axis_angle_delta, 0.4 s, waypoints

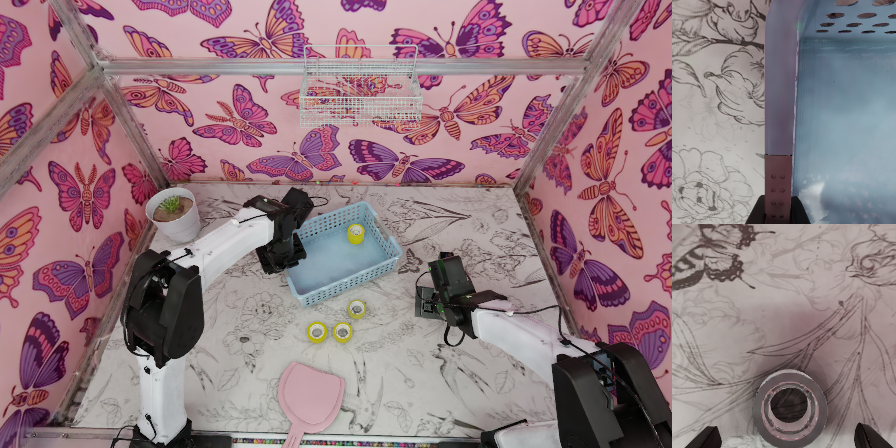R 320 -241 43, 50 -6 -87, -8 -100 2, 74. L 391 135 80, 17 9 -98, 45 -89 0, 12. Camera -52 -13 815, 62 2 -79, 2 -100 -1

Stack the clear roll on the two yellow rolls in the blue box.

right position: 0.5 0.1 -1.3; rotation: 0.29 -0.93 0.21 2.6; gripper: 7.5
left position: 0.0 0.0 0.0; gripper: 0.0
